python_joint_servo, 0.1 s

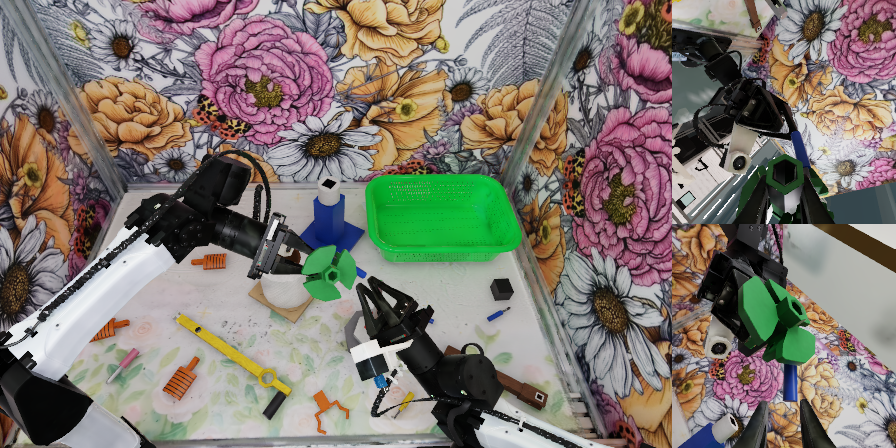R joints 48 42 10 63 3 -67, 186 -108 336, 61 60 52, -3 -63 78, 24. L joints -35 90 97 -51 63 -99, 213 -28 362, -25 -92 -31, 68 -39 61, 22. Camera -145 -50 876, 65 -1 -76, -2 -100 0
right.servo_j([0.844, 0.734, 0.179, 1.100, 0.060, -1.164])
right.gripper.move(0.024)
left.servo_j([-0.611, 1.574, 1.696, -0.882, 1.095, -1.734])
left.gripper.move(0.022)

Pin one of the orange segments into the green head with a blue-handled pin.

right.servo_j([0.842, 0.788, 0.235, 1.120, 0.048, -1.146])
left.gripper.move(0.000)
